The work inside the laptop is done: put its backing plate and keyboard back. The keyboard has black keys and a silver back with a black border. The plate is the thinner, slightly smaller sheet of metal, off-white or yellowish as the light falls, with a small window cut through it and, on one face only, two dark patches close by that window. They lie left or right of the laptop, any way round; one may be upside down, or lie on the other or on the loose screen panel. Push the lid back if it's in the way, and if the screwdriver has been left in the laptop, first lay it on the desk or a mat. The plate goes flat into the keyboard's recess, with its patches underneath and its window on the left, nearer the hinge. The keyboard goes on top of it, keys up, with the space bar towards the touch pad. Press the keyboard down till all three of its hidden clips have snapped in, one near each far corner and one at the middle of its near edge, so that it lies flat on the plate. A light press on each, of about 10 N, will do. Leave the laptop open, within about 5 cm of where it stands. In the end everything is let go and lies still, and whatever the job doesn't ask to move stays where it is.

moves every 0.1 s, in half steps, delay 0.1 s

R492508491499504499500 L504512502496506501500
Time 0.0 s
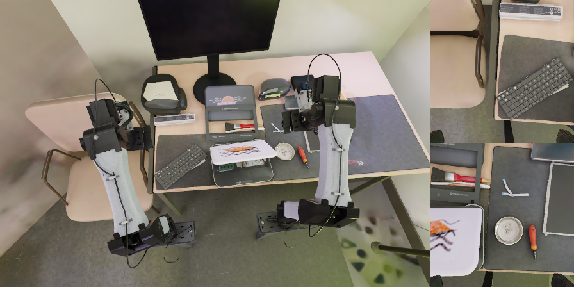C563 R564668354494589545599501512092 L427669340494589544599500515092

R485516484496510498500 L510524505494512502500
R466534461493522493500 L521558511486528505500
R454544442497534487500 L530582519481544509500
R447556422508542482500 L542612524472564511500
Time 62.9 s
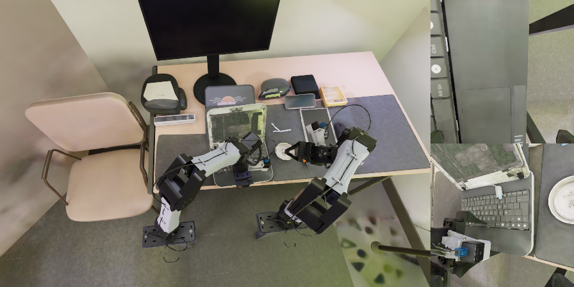C563 R565693336439570537577563510092 L524734328520597491511488401092

L477584483482502522500
L477582483483502520500
L477580483483502517500
L492506497500502500500
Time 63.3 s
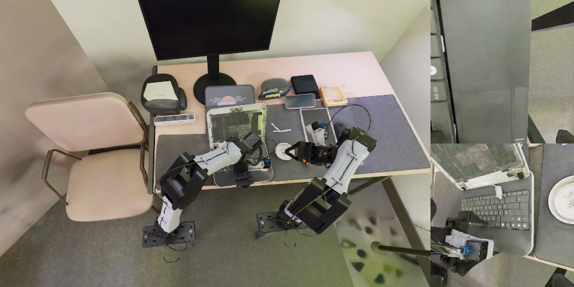C563 R565693336439570537577563510092 L524735328519598489511487401092

L505438509515502484500
L454446535513502488500
L406448562513502491500
L367460585513502494500
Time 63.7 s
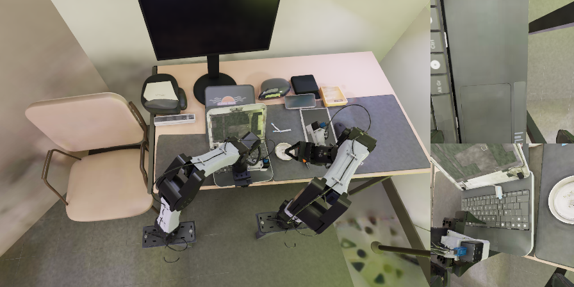C563 R565693336439570537577563510092 L521733330521597491511489401092

L350476590511506498500
L401500551503512500500
L452514518499514501500
L483532493491514505500
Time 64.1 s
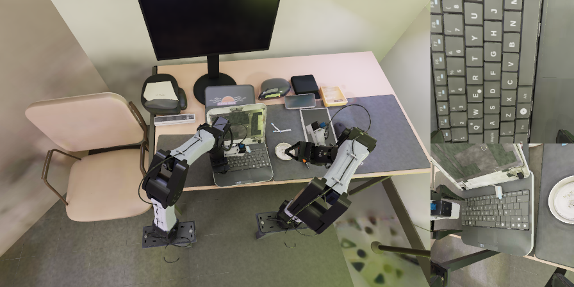C563 R565693336439570537577563510092 L501732343522597495516491402092

L487554482483510507500
L484564479480508510500
L484566476478506511500
L484564476478506511500
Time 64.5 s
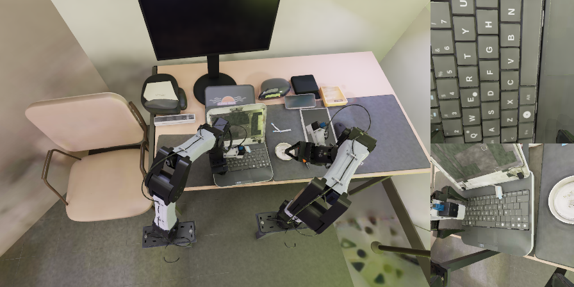C563 R565693336439570537577563510092 L500735342520598491513488402092

L483564475480506510500
L483560475481506509500
L483560475481506509500
L483562475481506509500
L483562475481506509500
L483562475481506509500
L483562475481506509500
L483562475481506509500
L483562475481506509500
L486550478485506508500
L488536481488506505500
L488510487496506501500
L488482489503506497500
L478444482504506496500
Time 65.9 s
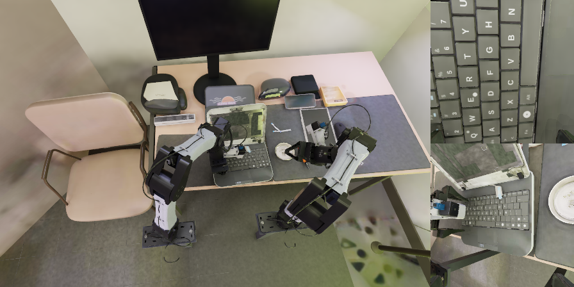C563 R565693336439570537577563510092 L500735342519598490513487402092

L468406473506506495500
L461372474510504494500
L457356479513502491500
L465378491515502490500
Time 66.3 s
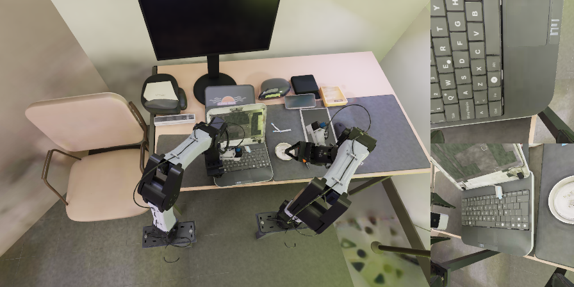C563 R565693336439570537577563510092 L494724335517598486511484402092

L476400503516504488500
L487434506513504491500
L494456511510504494500
L498466513510502494500
